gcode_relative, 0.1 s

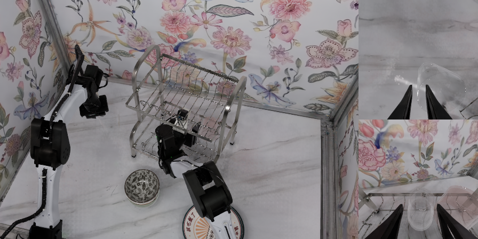R 537 -26 110, 95 -26 -15, -26 -97 3, 65. L 498 329 90, 23 4 -97, 45 -89 7, 25. Camera -251 -175 1204, 58 14 -80, 24 -97 0

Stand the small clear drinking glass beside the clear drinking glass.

T1 G91 G1 X3.5 Y-0.5 Z-0.3 A0.0 B-0.2 C0.0 S65.4
T2 G91 G1 X-0.8 Y-0.4 Z10.6 A0.0 B0.0 C0.0 S25.6
